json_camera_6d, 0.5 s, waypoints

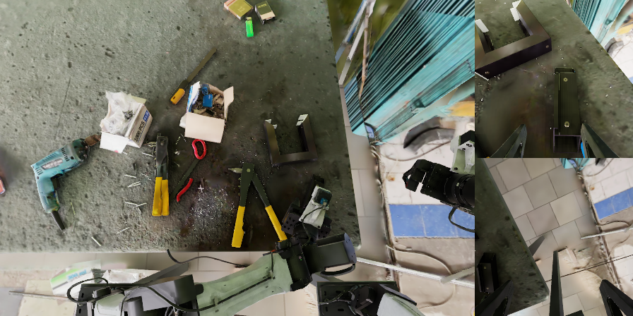R 427 59 577, 11 2 99, 92 39 -10, 92. L 186 128 686, 27 -49 83, 93 36 -9, 58. Camera 751, 0 -29 -96
{"right": {"position": [0.427, 0.059, 0.577], "rotation": [0.385, -0.922, -0.028, 0.916, 0.386, -0.105], "gripper": 0.092}, "left": {"position": [0.186, 0.128, 0.686], "rotation": [0.256, -0.798, -0.546, 0.929, 0.358, -0.088], "gripper": 0.058}}

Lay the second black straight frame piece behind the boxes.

{"right": {"position": [0.460, 0.064, 0.547], "rotation": [0.412, -0.897, -0.162, 0.889, 0.434, -0.142], "gripper": 0.091}, "left": {"position": [0.197, 0.133, 0.673], "rotation": [0.234, -0.778, -0.583, 0.926, 0.362, -0.112], "gripper": 0.058}}
